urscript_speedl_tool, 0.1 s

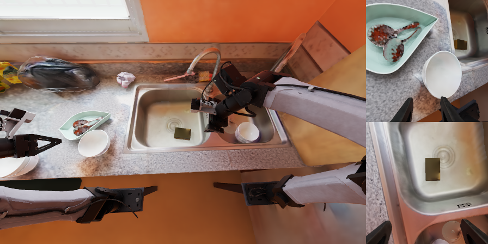R 111 449 227, -38 92 5, 13 0 99, 91. L -458 428 125, 47 78 42, 88 -47 -11, 38. Camera 741, 2 90 44, 100 -2 0

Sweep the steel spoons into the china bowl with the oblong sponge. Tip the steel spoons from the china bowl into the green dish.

speedl(in_tool([0.000, 0.000, 0.000, 0.00, 0.00, 0.00]), a=5) # right
rq_move(0) # right
speedl(in_tool([0.001, -0.001, 0.004, 0.00, 0.00, -0.03]), a=5) # left
rq_move(149) # left
